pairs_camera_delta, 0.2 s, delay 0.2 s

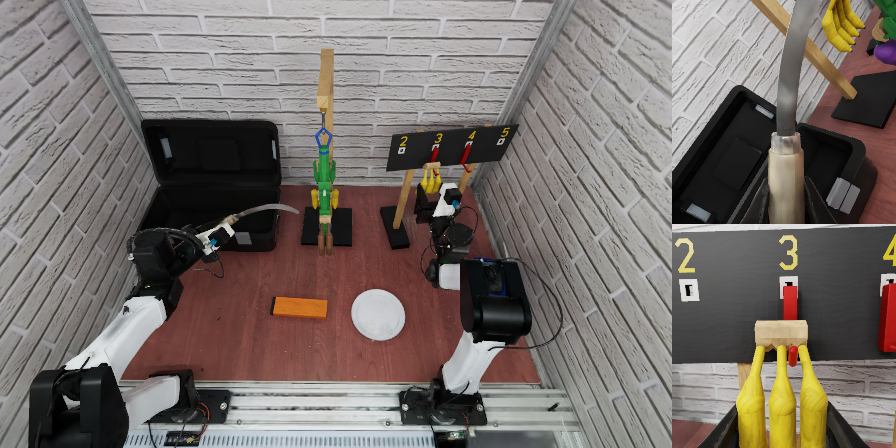R 255 -98 881, -14 -93 34, 99 -10 13, 57. L -283 1 821, 50 -59 63, 52 79 32, 22. Camera 904, 1 -62 -79

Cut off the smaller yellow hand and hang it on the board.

R: position x=+0 y=+0 z=+2 rotation rx=-0.2 ry=-0.7 rz=-0.1 grip=+17 | L: position x=+0 y=+0 z=+0 rotation rx=+0.1 ry=+0.0 rz=+0.0 grip=-22
